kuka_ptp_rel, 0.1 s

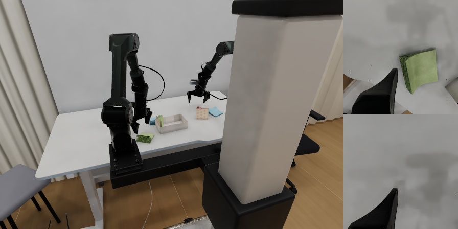R joints 10 141 -86 -14 14 33, 503 -223 60, 39 2 -92, -17 -98 -9, 99. L joints -26 120 -50 18 21 -88, 282 196 71, 5 4 -100, 72 -69 0, 99. Camera -637 305 638, 84 -26 -48, -30 -95 -2

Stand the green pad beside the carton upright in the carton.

R: PTP_REL {A1 -1.48, A2 0.15, A3 -1.71, A4 2.85, A5 3.31, A6 -1.26}
R: GRIP(99.8)
L: PTP_REL {A1 -0.18, A2 0.29, A3 0.15, A4 -0.92, A5 -0.49, A6 -0.85}
L: GRIP(99.8)
